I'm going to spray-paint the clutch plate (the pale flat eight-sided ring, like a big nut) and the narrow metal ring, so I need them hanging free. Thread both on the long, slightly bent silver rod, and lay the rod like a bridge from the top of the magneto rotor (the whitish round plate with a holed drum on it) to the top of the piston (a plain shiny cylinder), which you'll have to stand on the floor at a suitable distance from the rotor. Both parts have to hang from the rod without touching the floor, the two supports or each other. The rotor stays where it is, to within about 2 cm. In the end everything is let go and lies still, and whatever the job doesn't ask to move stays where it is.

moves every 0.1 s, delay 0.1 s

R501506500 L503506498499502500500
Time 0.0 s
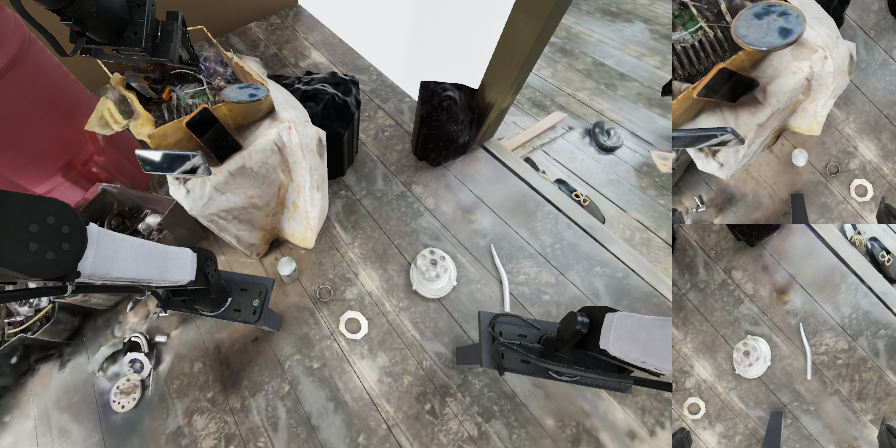C563 R609566322507588546598502482092 L435564354507587549598502482092

R502512500 L506511496499503501500
R504524500 L512521493498507502500
R505530499 L517525490499509503500
R506535496 L518528486498511503500
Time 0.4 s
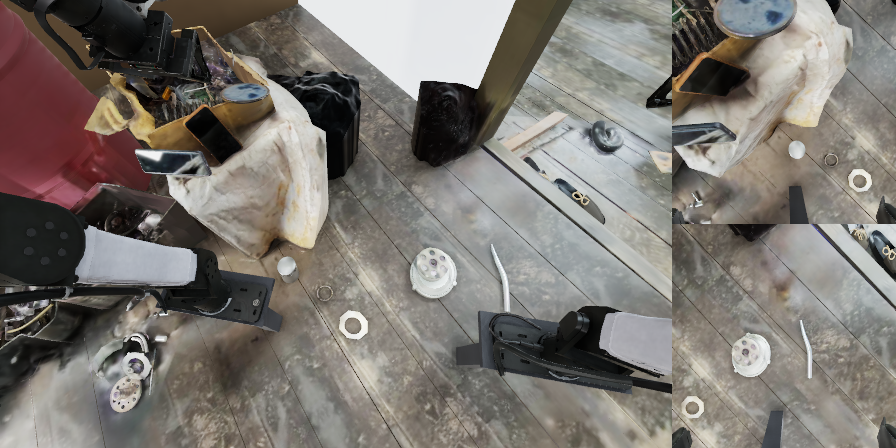C563 R610573323507589545598502481092 L438571353509590544598501478092

R503525496 L513520489500509503500
R503526497500499500500 L512521490500509504500
R504528499 L514524490500510504500
R505536498 L516529488498511504500
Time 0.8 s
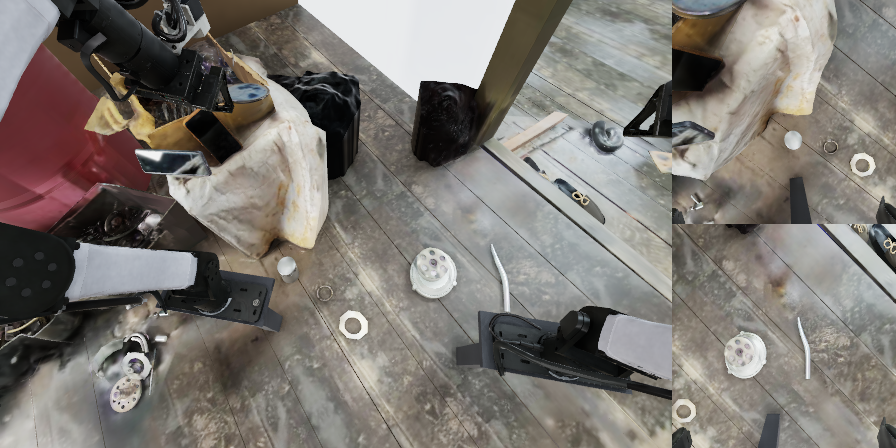C563 R612585322507589544598501481092 L443582349512592538594502467092

R503527498 L512521491499508504500
R503526498 L512521491500508504500
R505528500 L514524491500509504500
R505535498501498500500 L515530488499511504500
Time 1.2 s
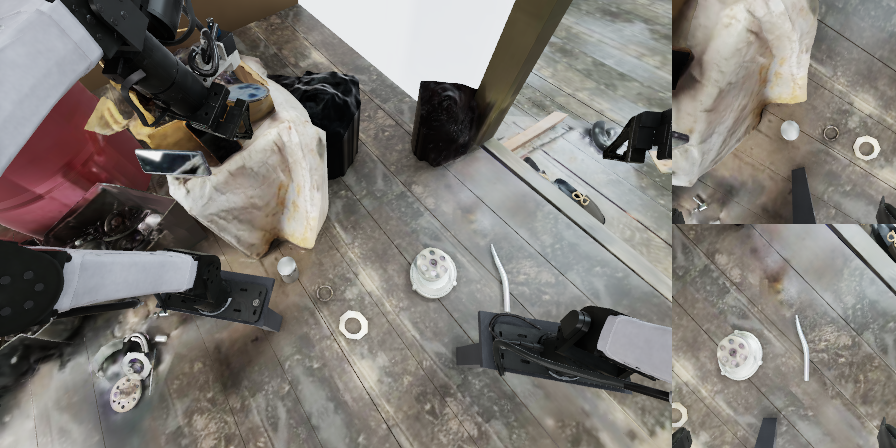C563 R614597322508590544598501481092 L449592345512594533590503457092

R503527498 L511522492499508503500
R503527499 L511522491499508503500
R505531501 L514524492500509503500
R505539499 L517531489498511503500
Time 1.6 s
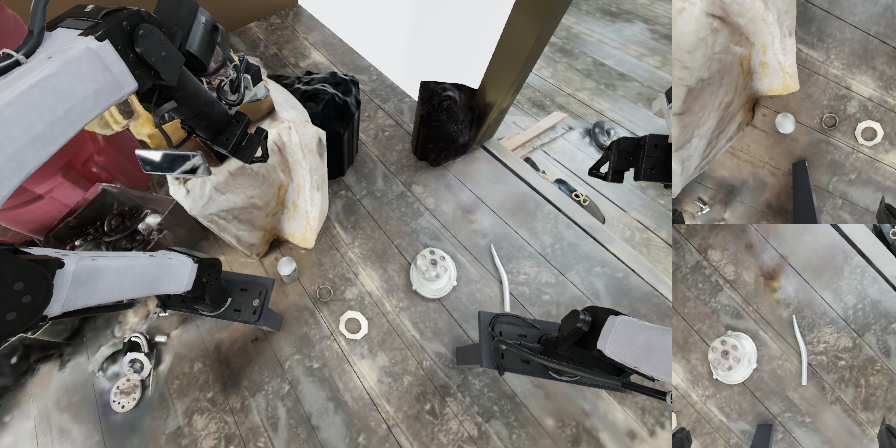C563 R615607322508589544598500481092 L454602341513595527585503448092

R503531498 L512522492499508503500
R503532498 L512523493499508503500
R504534500500499501500 L514528493498509503500
R505541499 L516536490496511504500
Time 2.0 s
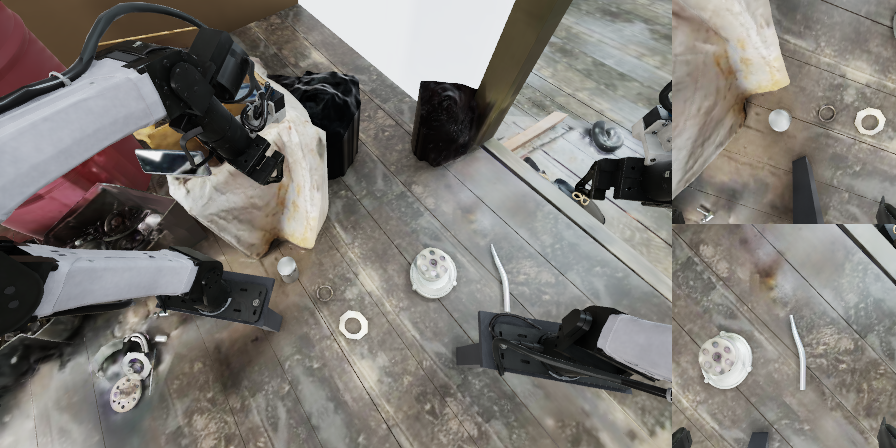C563 R617619322509589545598500481092 L459611338513596523579504439092

R503533498498499502500 L511528492497508504500
R503533498498499502500 L510528492497508504500
R505535501 L512530493498509504500
R505542498 L513537490496511505500
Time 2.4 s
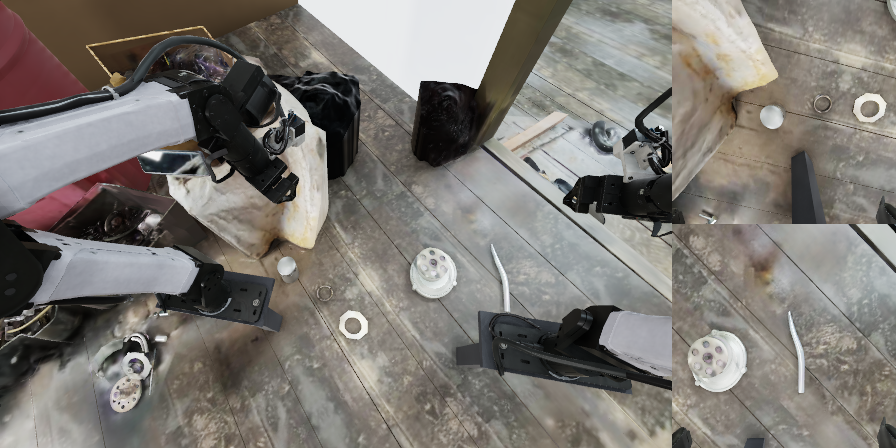C563 R619630322508590544598500481092 L464622335513598518573503431092

R502533496498499502500 L509529491497508504500
R502532497499498502500 L508528492498508504500
R504534500 L509531493498509504500
R504542498 L510538489497510505500
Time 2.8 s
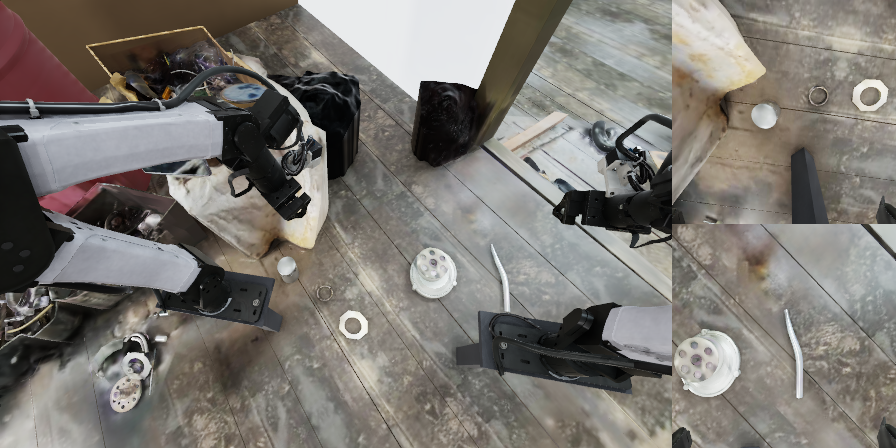C563 R622642322509590543598500481092 L468633331511599513566503425092

R500534495498499503500 L506529491497508505500
R501532496498499502500 L505528491497508505500
R504534500 L507531493498509505500
R504542498 L507539490497510506500
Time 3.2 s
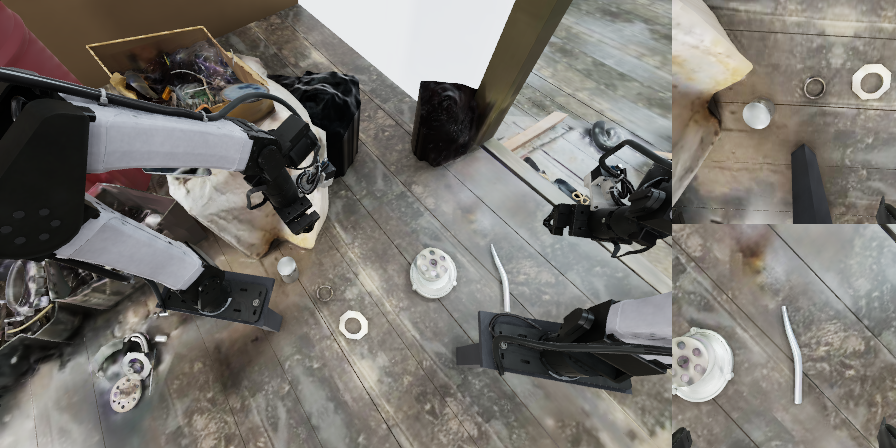C563 R623654322508590543598500481092 L471643328508599508558502419092

R500534494498499503500 L503530491498508505500
R501532495498499503500 L503529492498507505500
R504533500 L504532493499508505500
R505541499 L504539490498510506500
